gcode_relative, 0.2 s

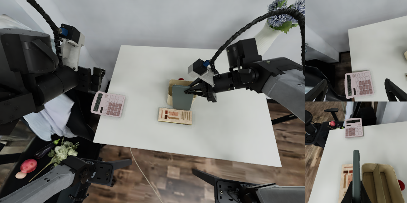R 328 -63 189, -3 84 -54, 99 -3 -10, 9. L 318 261 299, 77 2 -64, -12 -98 -18, 92. Camera 97 12 614, 38 10 -92, 12 -99 -6

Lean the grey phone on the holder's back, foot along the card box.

T1 G91 G1 X-0.4 Y0.0 Z0.0 A0.0 B0.0 C0.0 S0.0
T2 G91 G1 X0.3 Y0.0 Z-0.4 A-0.2 B0.2 C-0.2 S93.2
